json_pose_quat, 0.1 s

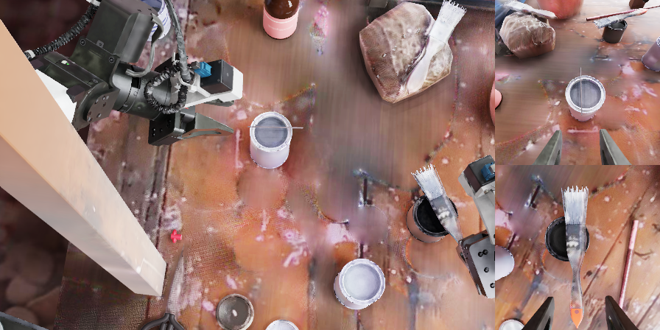R 315 -250 98, 25 24 -94, 69 -72 0, 49. L 362 104 111, 24 -78 -58, -95 -31 2, 35. Camera 68 -33 980, 27 10 -96, 34 -94 0
{"right": {"position": [0.315, -0.250, 0.098], "rotation": [0.067, -0.914, -0.365, -0.162], "gripper": 0.049}, "left": {"position": [0.362, 0.104, 0.111], "rotation": [0.276, 0.721, -0.521, 0.366], "gripper": 0.035}}

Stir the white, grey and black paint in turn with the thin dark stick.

{"right": {"position": [0.324, -0.243, 0.067], "rotation": [0.065, -0.914, -0.365, -0.165], "gripper": 0.048}, "left": {"position": [0.367, 0.092, 0.099], "rotation": [0.269, 0.724, -0.518, 0.367], "gripper": 0.034}}
